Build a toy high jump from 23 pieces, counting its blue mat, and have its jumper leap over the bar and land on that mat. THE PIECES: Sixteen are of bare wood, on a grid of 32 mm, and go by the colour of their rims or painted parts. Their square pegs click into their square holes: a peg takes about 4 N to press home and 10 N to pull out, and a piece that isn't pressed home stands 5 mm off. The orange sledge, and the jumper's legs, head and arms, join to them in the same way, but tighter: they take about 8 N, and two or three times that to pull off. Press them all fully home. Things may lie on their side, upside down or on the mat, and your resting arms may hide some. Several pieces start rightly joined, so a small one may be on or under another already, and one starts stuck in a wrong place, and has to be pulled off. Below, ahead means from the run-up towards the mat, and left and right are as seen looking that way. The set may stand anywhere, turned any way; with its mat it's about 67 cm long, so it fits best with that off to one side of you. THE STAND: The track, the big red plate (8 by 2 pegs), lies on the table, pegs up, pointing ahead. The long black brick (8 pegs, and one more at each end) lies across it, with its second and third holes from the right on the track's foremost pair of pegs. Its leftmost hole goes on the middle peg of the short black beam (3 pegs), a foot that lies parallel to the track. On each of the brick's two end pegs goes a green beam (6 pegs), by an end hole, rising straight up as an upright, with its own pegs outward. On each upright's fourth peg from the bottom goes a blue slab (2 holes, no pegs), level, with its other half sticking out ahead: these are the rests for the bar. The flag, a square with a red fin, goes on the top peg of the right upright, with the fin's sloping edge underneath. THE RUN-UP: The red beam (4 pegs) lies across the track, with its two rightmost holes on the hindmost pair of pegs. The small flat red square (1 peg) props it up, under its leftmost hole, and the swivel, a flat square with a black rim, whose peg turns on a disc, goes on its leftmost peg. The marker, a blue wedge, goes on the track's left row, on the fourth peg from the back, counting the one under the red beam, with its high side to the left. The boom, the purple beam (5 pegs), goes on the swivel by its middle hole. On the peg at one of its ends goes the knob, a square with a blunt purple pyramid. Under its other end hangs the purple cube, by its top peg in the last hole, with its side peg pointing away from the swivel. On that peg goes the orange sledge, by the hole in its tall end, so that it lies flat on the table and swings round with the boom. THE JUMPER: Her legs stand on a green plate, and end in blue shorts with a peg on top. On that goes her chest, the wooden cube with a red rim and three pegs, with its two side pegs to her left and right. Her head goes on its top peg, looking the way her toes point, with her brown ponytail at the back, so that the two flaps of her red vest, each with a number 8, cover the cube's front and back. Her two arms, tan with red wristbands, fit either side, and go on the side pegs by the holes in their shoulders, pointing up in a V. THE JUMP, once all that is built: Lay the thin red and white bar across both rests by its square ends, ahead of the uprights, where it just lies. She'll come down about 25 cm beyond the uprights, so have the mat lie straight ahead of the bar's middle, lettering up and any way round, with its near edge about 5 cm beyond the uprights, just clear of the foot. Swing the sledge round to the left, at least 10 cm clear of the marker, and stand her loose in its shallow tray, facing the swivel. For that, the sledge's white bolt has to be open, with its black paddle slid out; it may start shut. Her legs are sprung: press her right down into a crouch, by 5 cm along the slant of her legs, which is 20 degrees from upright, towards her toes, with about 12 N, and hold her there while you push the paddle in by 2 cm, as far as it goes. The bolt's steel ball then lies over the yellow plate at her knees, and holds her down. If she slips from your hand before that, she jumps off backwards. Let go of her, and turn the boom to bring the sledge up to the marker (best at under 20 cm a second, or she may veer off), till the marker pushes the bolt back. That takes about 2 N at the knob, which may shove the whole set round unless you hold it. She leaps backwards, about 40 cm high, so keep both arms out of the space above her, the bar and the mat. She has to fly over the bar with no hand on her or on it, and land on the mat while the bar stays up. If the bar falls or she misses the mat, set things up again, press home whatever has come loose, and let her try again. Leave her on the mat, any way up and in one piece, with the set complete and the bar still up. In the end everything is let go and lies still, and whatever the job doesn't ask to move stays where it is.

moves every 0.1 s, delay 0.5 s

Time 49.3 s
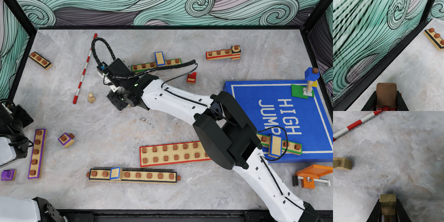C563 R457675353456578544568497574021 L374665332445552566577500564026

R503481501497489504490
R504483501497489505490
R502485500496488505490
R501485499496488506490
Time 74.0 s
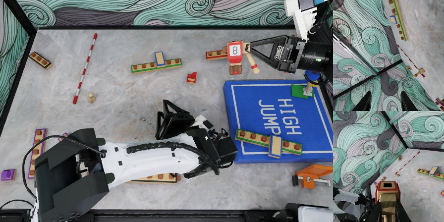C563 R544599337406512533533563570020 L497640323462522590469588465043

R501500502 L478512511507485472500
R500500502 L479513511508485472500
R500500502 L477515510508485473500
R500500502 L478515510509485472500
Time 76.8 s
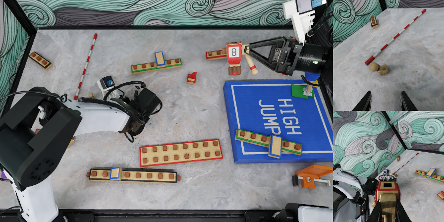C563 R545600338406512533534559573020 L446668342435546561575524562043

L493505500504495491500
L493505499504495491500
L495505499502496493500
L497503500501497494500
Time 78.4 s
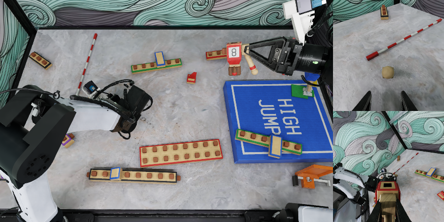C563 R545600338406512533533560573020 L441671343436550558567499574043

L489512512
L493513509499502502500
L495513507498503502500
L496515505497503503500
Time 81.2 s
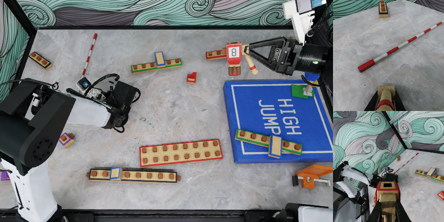C563 R545600338406512533533560573020 L434677349436552557567500574021

hold
L500496500
L500492500
L500483500
L501473500
L506465501500504501490
L513459503501508501490
L523462503500514503490
L530468500498519505490
L537474496496523507490
L538476495496525507490
L538474496498526508490
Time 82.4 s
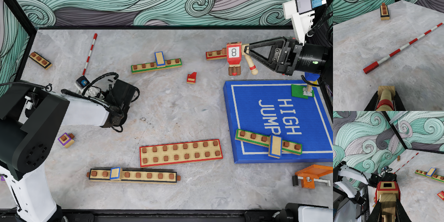C563 R545600338406512533533560573020 L433673348436552557568503574021

L538472496500526508490
L539471496501526508490
L539470496502526508490
L539469494503526509490
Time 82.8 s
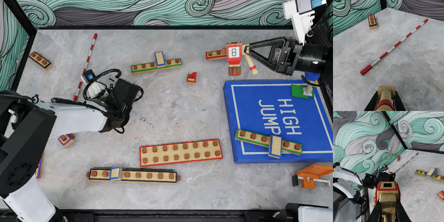C563 R545600338406512533533560573020 L441666347444551566579509561021

L538469492504526509490
R496501499498499500490 L538468491505526509490
R493503498495499501490 L537468490506526509490
R486507496488497501490 L537467489507525509490
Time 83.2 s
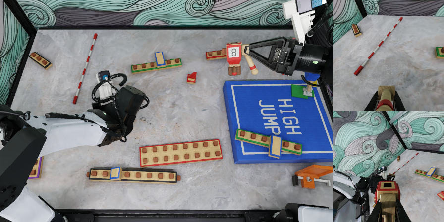C563 R545600338406512533533560573020 L451661344457549576590520538021

R478510494482495502490 L536466487508525510490
R471514491476494501490 L536465486509525510490
R469518489472494501490 L534465484510524510490
R470519487469494500490 L533464483511524509490
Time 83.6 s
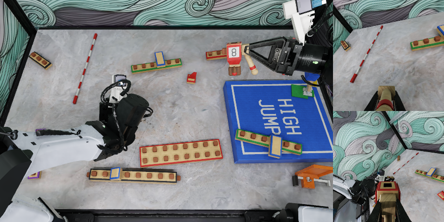C563 R545600338406512533533560573020 L460656341472545585594531514021

R470520486468495499490 L532464482512524509490
R471520485468495497490 L531463480513523509490
R471520482468495496490 L530462479514523509490
R472520481468495494490 L529462477515523509490
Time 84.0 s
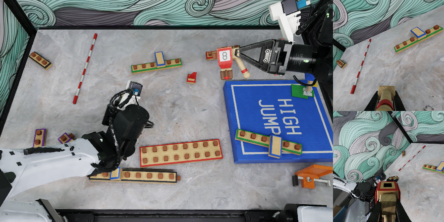C563 R538601336404514525528569566020 L469650335488540591590544493021

R473521478468495493490 L527462476516522509490
R474521476468496492490 L526461474517521509490
R475521474468496491490 L525461473518521508490
R476520472469496490490 L522460472519520508490
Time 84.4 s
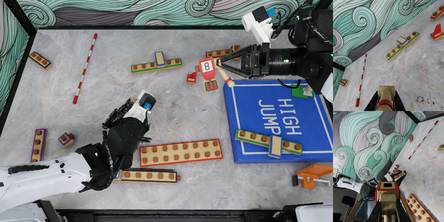C563 R528605331403519512523585548020 L477644329504532595579557477021

R477519472469495489490 L519460471520520507490
R480518473471496489490 L517460471520519506490
R484516475474496489490 L515462473520517505490
R488514479478498491490 L513465477517514503490
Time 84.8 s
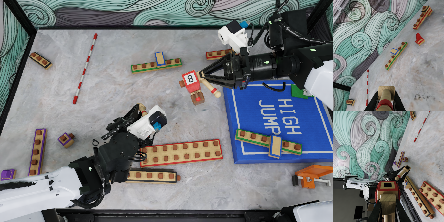C563 R519609325403525498524594525020 L483638321521524595564570469021

R492511484483499492490 L511468480515512501490
R495509488487499494490 L509471482513510499490
R497508491490500494490 L507473484512509498490
R497508493492500495490 L507475485510508497490
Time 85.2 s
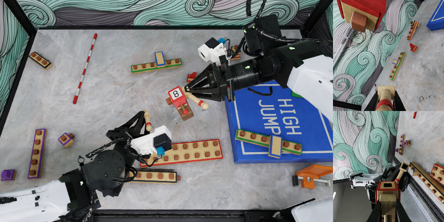C563 R511613317406530485530595503020 L487632313535513593548582470021

R497507493493500495490 L506475487509507497490
R498506494494500496490 L506477489508506495490
R498506495495500496490 L505478489507506495490
R499505496495500497490 L504480488507507495490
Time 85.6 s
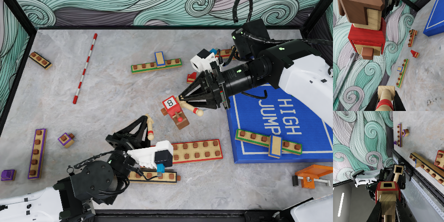C563 R509615313408532478535593492020 L489628308543506590538589476021

R499505497496500497490 L505479488507507495490
R499505497496500497490 L504479490506506494490
R499505497497500498490 L505480492505505493490
R499504498 L504482493503504493490
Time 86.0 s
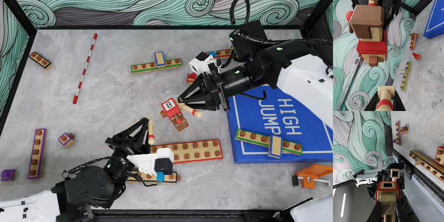C563 R508615312409533477537592489020 L490626305547502588534592480021

R500502499 L504483493503504493490
R500502499 L503484494502504493490
L503484495502504493490
L502486495502503493490
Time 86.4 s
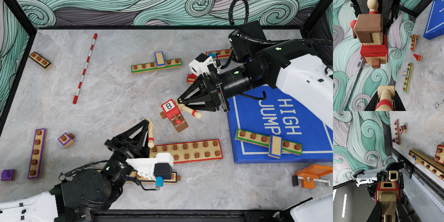C563 R508616311409534476538592487020 L490625304549500587532593483021

L503490497501502495490
L502495498501502497490
L501498500
hold
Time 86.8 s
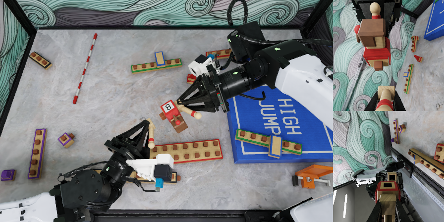C563 R508616311409535476539591485020 L491624303550498587532593483021

hold
L499502501
L499502501
L500502500
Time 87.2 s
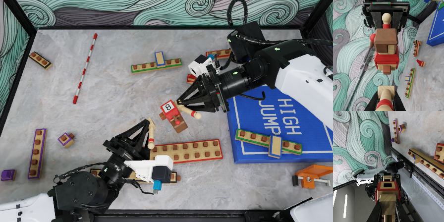C563 R508616311409535476539591485020 L491621302552494585536592484021

L500502500
L500502500
L499502501
L500502500
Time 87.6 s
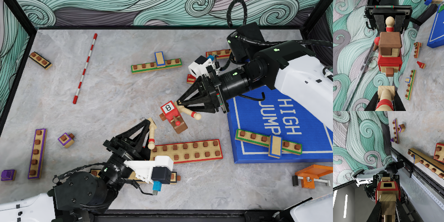C563 R508617311409535476539591485020 L492620302553493585537592484021

L502503502499498501490
L505504504498497500490
L504502504499497500490
L505495505500497498490
L506487505501498496490
L507485506501498496490
L507485505501498496490
L506486505501499496490
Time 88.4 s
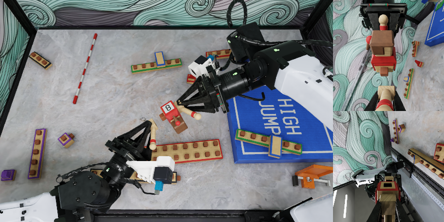C563 R508617311409535476539591485020 L492623302553496585534592483021

L505488504501499496490
L504488504501499496490
L504488503501499496490
L503487503501499496490
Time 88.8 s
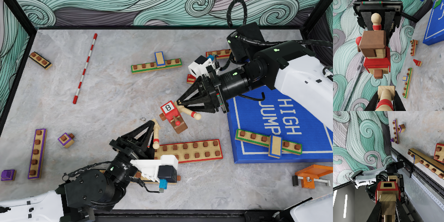C563 R508617311409535476539591485020 L494624303552497585534593482021

L503487503501499497490
L503488502501499497490
L502491502
L500496501
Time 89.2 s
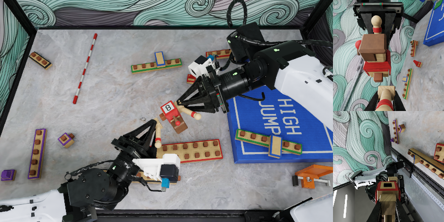C563 R508617311409535476539591485020 L495624303552497585534592482021

hold
hold
L499499502
L499499503
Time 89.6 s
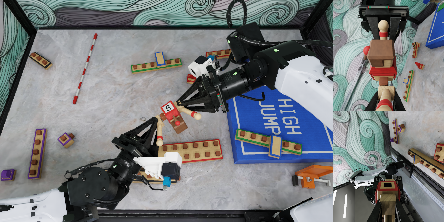C563 R508617311409535476539591485020 L496621304552495585536592483021

L499500502
L499500502
hold
hold
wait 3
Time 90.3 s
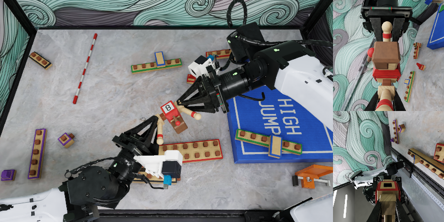C563 R508617311409535476539591485020 L496620304552495586537591483021

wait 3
R499500498499499500490 L504497499501501499490
R498501496 L508494499501502498490
R496501493498498500490 L512489498502503497490
R495502490497497500490 L516486497503505496490
R494502486495496500490 L519482495503507494490
R492503484494495500490 L521478493504509493490
R491503480493494500490 L523473491505511492490
R489503477492493500490 L524469488506513490490
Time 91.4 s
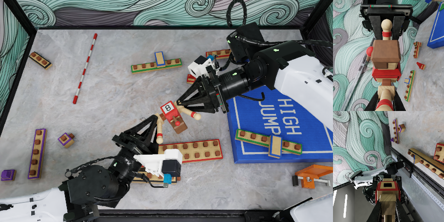C563 R508617311409535476539591485020 L496620305551495586537592483021

R488504475491492500490 L526465486507515489490
R486504472490491500490 L528462485508517488490
R486504472490491500490 L528462485508516488490
R487504472490491500490 L528462485508516488490
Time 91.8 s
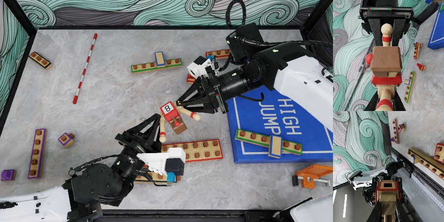C563 R507617310409535475539591486020 L497620305551495586537592483021

R487504472490491500490 L528462485508516488490
R486504472490491500490 L527462485507516488490
R490503479493493500490 L521471489506512491490
R493502485495495500490 L516478493504509493490
R495501489496496500490 L512484495503506495490
R496501492497497500490 L510487496503505496490
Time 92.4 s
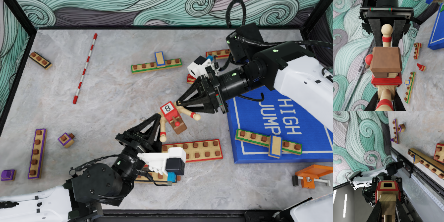C563 R508617310409535475539591486020 L497620305551495586537591483021

R497500494498498500490 L507490496502504497490
R499500496 L504493497502502498490
R500499498499499500490 L502495497
R501499500 L500497497501501499490
R502498501500500500490 L498499498501500500490
R502498503 L496501498500499500490
R502498503 L496501498
R502498503 L496501498
R502498503 L497502498
R501499503 L498501500
R500499503 L500501501
